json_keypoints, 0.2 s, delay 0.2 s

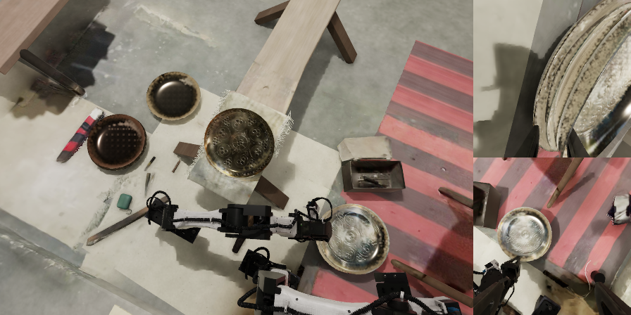R 116 -456 472, 28 -40 -87, -83 -56 0, 94. L 226 -327 68, 20 -56 -80, 34 -73 59, 28. Camera 67 -32 1218, 24 13 -96, 47 -88 0
{"right": {"points": [82.1, -407.2, 576.3, 162.7, -423.8, 472.0, 68.3, -487.7, 471.4]}, "left": {"points": [202.5, -259.9, 164.7, 233.9, -344.8, 82.4, 217.9, -309.9, 54.1]}}

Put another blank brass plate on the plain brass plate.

{"right": {"points": [82.1, -407.1, 576.2, 162.9, -423.8, 472.1, 68.4, -487.5, 471.4]}, "left": {"points": [187.5, -203.2, 231.6, 217.8, -280.5, 141.4, 199.0, -241.8, 115.8]}}
